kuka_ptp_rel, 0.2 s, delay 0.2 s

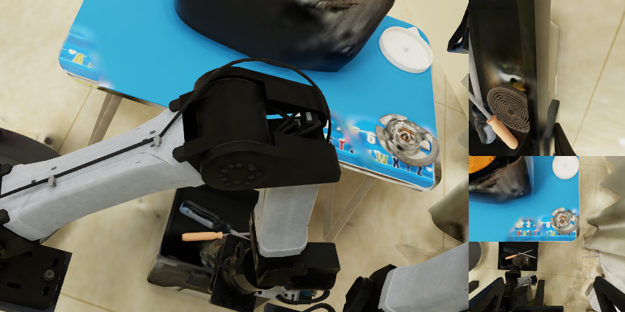R joints -12 77 97 -84 -5 -11, 276 -274 580, 45 0 -89, -1 -100 0, 95. L joints -76 138 64 -13 -19 16, 140 -103 128, 33 2 -94, -94 3 -33, 19. Camera -297 109 988, 61 -18 -77, 12 -94 31

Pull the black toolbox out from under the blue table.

L: PTP_REL {A1 -0.15, A2 -0.02, A3 0.17, A4 -0.44, A5 -0.06, A6 -0.24}
L: GRIP(30.1)
